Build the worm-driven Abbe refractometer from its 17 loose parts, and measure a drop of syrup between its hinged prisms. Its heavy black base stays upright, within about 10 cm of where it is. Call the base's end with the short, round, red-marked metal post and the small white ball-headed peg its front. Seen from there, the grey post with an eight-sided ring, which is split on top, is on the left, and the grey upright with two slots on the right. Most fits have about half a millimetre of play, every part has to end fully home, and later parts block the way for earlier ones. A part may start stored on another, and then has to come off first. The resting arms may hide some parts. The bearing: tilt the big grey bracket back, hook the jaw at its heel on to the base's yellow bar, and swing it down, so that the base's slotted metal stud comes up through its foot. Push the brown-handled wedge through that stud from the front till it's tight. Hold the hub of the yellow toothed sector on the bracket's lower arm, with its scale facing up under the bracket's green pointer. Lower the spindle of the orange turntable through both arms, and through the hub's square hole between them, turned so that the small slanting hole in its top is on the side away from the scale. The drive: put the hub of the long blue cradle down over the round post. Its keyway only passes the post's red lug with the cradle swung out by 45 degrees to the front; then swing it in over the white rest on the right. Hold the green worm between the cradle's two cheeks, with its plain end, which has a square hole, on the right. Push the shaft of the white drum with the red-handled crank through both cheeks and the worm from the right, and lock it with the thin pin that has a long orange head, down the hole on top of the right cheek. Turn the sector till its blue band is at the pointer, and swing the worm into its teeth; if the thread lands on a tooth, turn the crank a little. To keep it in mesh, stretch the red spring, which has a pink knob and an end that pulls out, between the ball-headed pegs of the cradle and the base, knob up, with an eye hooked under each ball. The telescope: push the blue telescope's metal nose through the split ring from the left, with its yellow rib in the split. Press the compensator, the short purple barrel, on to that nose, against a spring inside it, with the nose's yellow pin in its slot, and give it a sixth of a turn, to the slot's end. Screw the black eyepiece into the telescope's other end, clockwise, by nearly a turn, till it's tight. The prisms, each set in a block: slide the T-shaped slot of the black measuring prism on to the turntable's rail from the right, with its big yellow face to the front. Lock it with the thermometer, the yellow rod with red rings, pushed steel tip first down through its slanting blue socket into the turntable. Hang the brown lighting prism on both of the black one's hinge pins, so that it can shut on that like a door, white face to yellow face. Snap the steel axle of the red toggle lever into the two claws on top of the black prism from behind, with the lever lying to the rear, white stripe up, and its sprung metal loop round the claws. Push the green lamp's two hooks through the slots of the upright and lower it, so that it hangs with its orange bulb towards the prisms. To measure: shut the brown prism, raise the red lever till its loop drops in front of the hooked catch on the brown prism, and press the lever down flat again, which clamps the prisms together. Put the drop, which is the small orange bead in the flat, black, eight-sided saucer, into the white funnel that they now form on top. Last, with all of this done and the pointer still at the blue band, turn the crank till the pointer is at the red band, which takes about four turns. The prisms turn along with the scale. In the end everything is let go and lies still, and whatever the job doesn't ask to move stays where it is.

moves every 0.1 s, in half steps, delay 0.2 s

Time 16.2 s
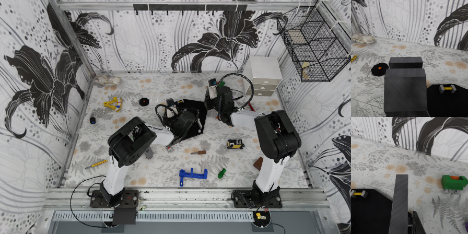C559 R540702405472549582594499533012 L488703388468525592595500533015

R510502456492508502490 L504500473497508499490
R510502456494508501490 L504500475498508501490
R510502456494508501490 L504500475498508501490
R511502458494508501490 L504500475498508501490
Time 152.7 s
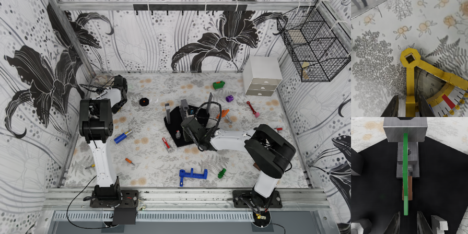C559 R517717365483573567597501523024 L410724400453584526551503586024

L504502500
L504502500
L504502500
L504502500
L504502500
L504502500
L504502500
L504502500
L504502500
L504502498
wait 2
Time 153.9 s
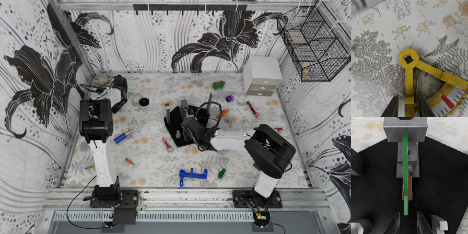C559 R517717365483573567597501523024 L410724400453584526551502586024

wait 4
L501502497498500501475
L501502497498500501475
L499502498498500501491
L499500498498500501490
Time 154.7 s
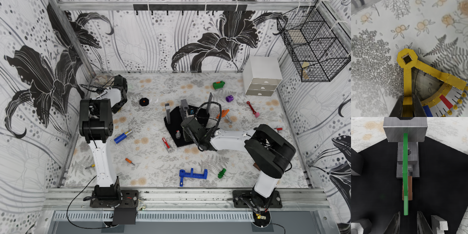C559 R517717365483573567597501523024 L411724400454585526551502586010

L499500498498500501490
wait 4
L499472498
L498444496
L522416481501506502490
L546390471505510502490
L562388464510512501490
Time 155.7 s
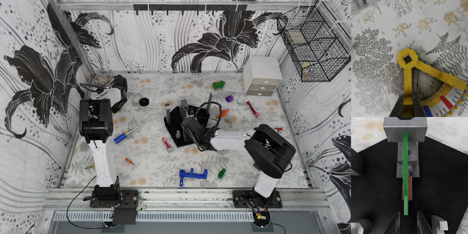C559 R517717365483573567597501523024 L411723398454586523552505585010

L576402459510514501490
L574432455507512501490
L567456448503508501490
L563462445504508500490
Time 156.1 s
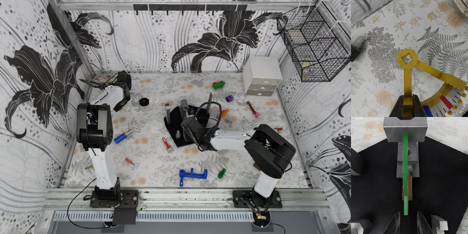C559 R517717365483573567597501523024 L422709393457585529560503580010

L562458446507506501490
L559454445509508500490
L559456445512508500490
L555462443512508500490
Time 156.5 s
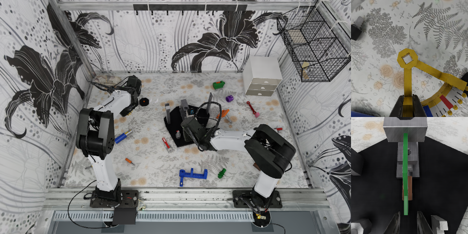C559 R517717365483573567597501523024 L434707384460586530566505575010

L552466437510508501490
L548468437510506501490
L543470436510506501490
L538474432512506500490
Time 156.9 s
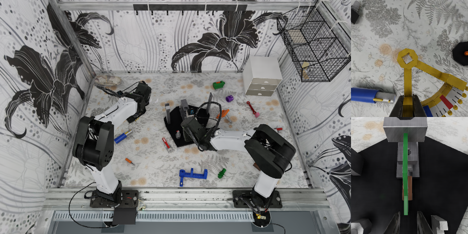C559 R517717365483573567597501523024 L444705374463587533572504569010

L533478427512508500490
L532480428510508501490
L527486428511508503490
L523492429513508502490
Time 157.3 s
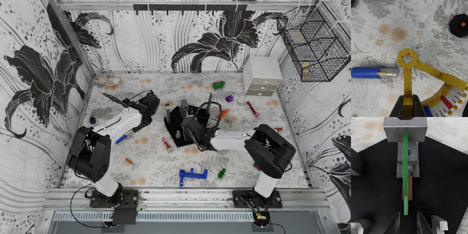C559 R517717365483573567597501523024 L453705361467587536578503562010

L515494431511508503490
L511498432512508500490
L509502433513508500490
L502502449512504500490
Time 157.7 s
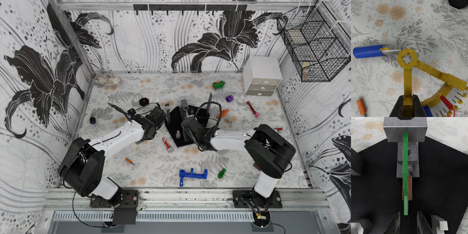C559 R517717365483573567597501523024 L458707349471587539584504555010

L501506456513504500490
L501510463513504500490
L497510470513502500490
L498510480515500499490
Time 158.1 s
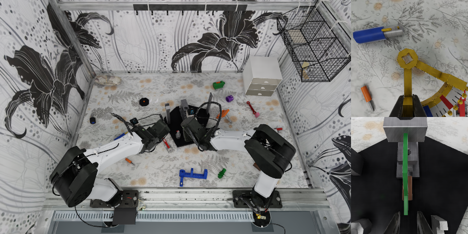C559 R517717365483573567597501523024 L459711338473587540587505549010

L500510491517498498490
L498512492515498499490
L497510499514498497490
L498506505516496496490
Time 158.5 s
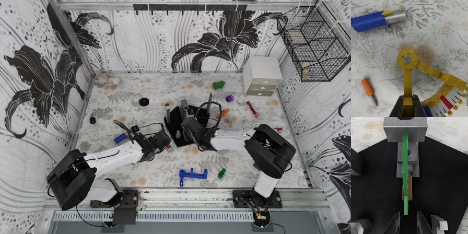C559 R517717365483573567597501523024 L459715333473587541589506546010

L499506507514496497490
L500502509514496497490
L499504510512496498490
L497508506512496500490
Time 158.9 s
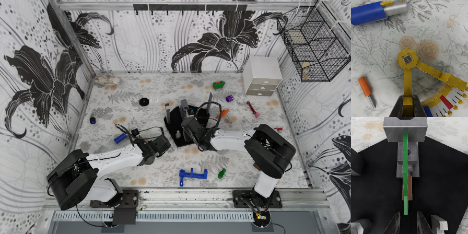C559 R517717365483573567597501523024 L459718332474587542589504546010

L497508506512498500490
L495502507512498500490
L496496509512496500490
L497492511512496500490
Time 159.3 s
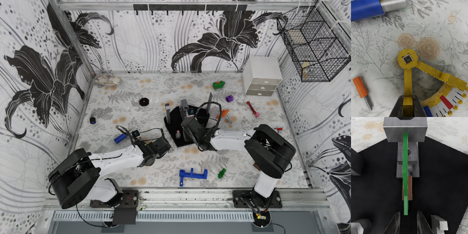C559 R517717365483573567597501523024 L459720332475587543589503546010

L496490509512496500490
L494490510510496501490
L494490510510498501490
L494490510510498501490
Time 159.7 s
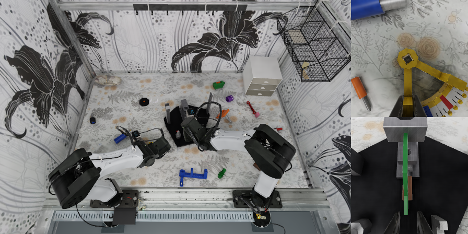C559 R517717365483573567597501523024 L460720332475587543588502547010

L494490510510498501490
L494490510510496501490
L494490510510496501490
L495492507510498501490
L497492506509498500490
L497492506507498501490
L496492505507498501490
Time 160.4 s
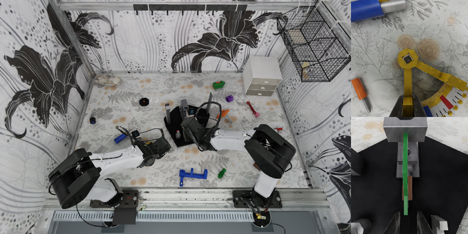C559 R517717365483573567597501523024 L459720332475586544588502547010

L496492505507498501490
L496492505507498501490
L496492505507498501490
L496492505507498501490
L497494504506498499490
L499494503
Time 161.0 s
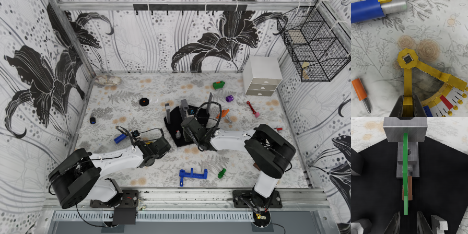C559 R517717365483573567597501523024 L459720333474586545588502547010

L499496503
hold
hold
hold
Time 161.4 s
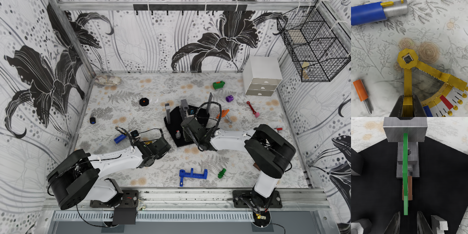C559 R517717365483573567597501523024 L459719333474585546588501547010

L501506502
L501512502
L500516500
L501520502
L501516502
L501518502
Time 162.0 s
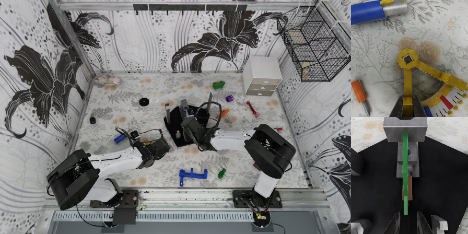C559 R517717365483573567597501523024 L459721333475585547588500547010

L503518501499498503490
L500516500
L500512500
L500506500
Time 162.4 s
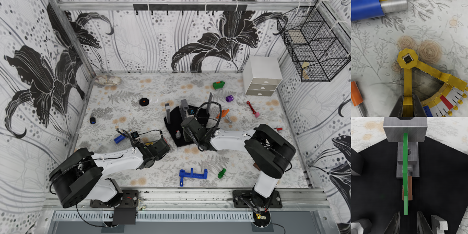C559 R517717365483573567597501523024 L459723333474585546588501548010

L500506500
L499506498
L499506498
L499506498
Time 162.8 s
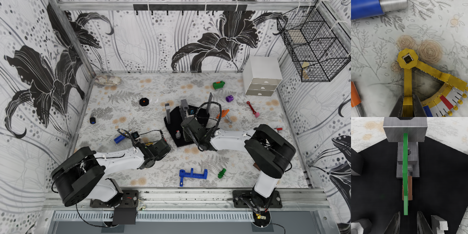C559 R517717365483573567597501523024 L459723333474584547588500548010

L499506498
L499506498
L499506498
L499506498
L499504498
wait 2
L500500500500500500514
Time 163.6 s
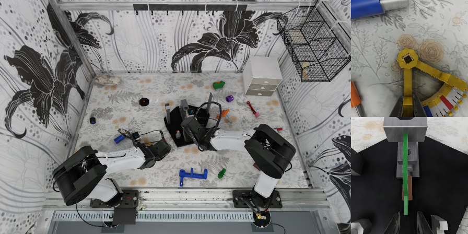C559 R517717365483573567597501523024 L459724333473585546588501548010

L500500500500500500512
L500500500500500500510
hold
hold
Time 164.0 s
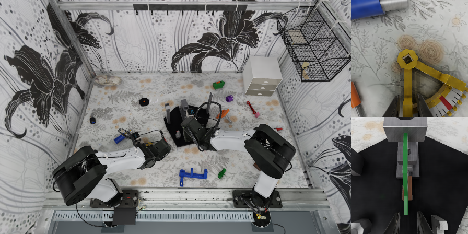C559 R517717365483573567597501523024 L459723333473584547588501548021

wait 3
L506488490
L509474484
L512458475
L513446474
L508458482
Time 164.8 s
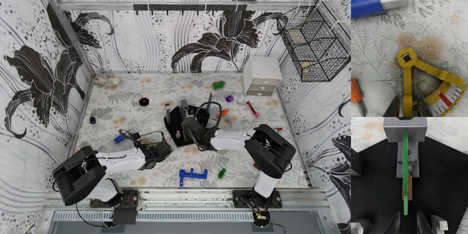C559 R517717365483573567597501523024 L460722331473584547588502547021

L498474488
L489488492
L494490497
L497490499
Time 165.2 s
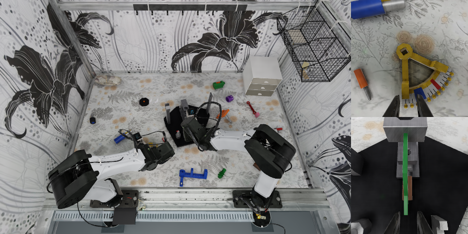C559 R517717365483573567597501523024 L461718329474584547588501548021

L500490500
L501490502
L501490502
L501490502
L501490502
L501490502
L501490502
L501492502
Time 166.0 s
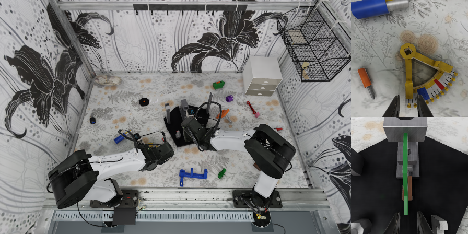C559 R517717365483573567597501523024 L461717329473584546588502548021

L500496500
hold
hold
hold
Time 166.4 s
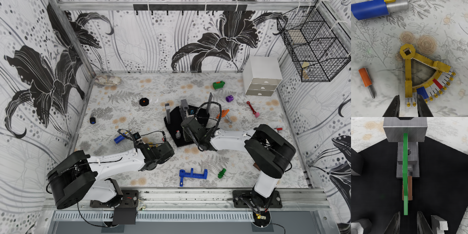C559 R517717365483573567597501523024 L461717329473584546588502548021

R505478484
R511456469499498498500
R545438473494494494500
R580432488490494490500
R612456505482486483508
R628482514474476478508
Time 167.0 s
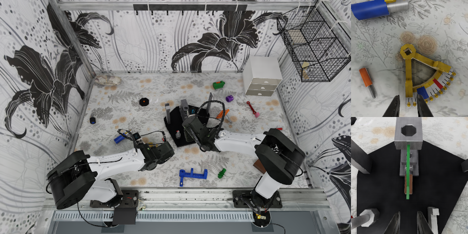C559 R520707362482572567597502525024 L461717329473584546588502548021

R625504512471460480517
R613512507469448485513
R601508509477434496519
R591502512485426506513
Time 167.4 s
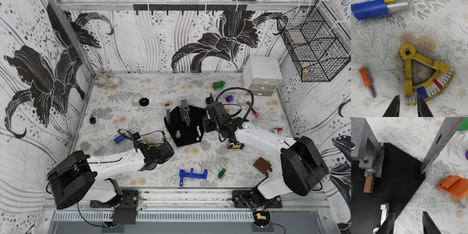C559 R545702369485580559595496530044 L461716329473584546588501548021

R573496522501420515519
R554492532515416524513
R528506539522422524507
R512520543527430524500
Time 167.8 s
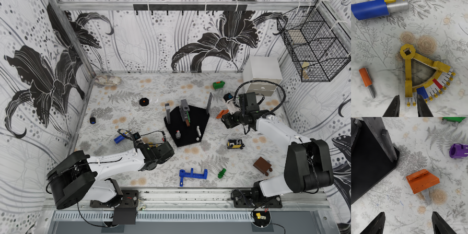C559 R566704374471582549586499552068 L461716329473584546588501548021

R488524541526444522500
R476522543527456520500
R468514542522470515500
R466510539518480513500
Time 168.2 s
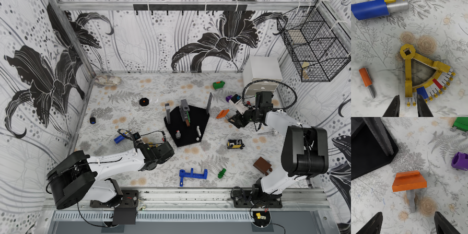C559 R570711378453576544571502571069 L461716329473584546588501548021

R471506534513486511500
R470506528510488510500
R475502521507490510500
R479498516507492508500
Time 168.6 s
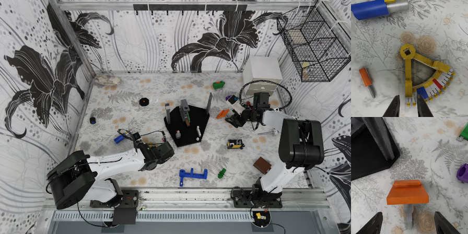C559 R568714382449573546567500574069 L461716329473584546588501548021

R483494511505492509500
R484496509503494510500
R486498508502494508500
R485498506500494509500
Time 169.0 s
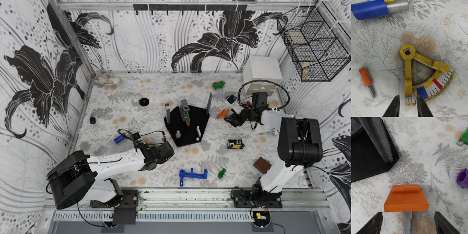C559 R567715383449572547566498575069 L461716329473584546588501548021

R485498506500494509500
R485498506500494509500
R485498506500494509500
R485498506500492509500
R485498506500494509500
R487498505500494509500
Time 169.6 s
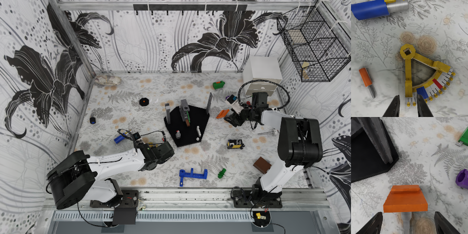C559 R567714383449572547566498575069 L461716329473584546588501548021

R488498502501494506500
R488500502501494506500
R490500503501496506500
R490500503501496506500
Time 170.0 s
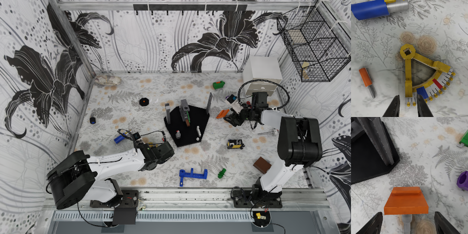C559 R567714383448571547566499575069 L461716329473584546588501548021

R489500501500496504500
R489502501498496505500
R489502501498496505500
R491502500498496505500
R491502500498496505500
R491502500498496505500
R489502501498496505500
R491502500498496505500
R491500500500496504500
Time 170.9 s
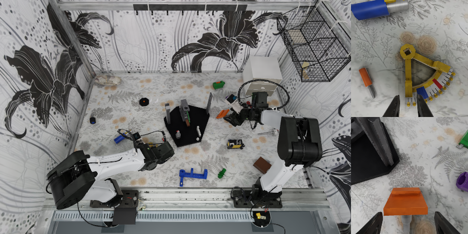C559 R567714384447571547565499576069 L461716329473584546588501548021

R492498502
R492498502
R492498502
R492498502
R492498502
R494498501
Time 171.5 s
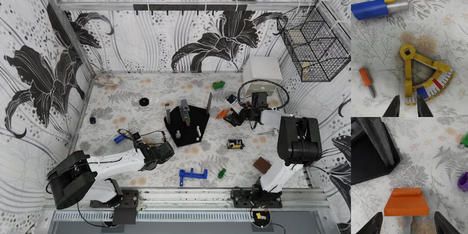C559 R566714383447571546565500576069 L461716329473584546588501548021

R496500502
hold
hold
hold
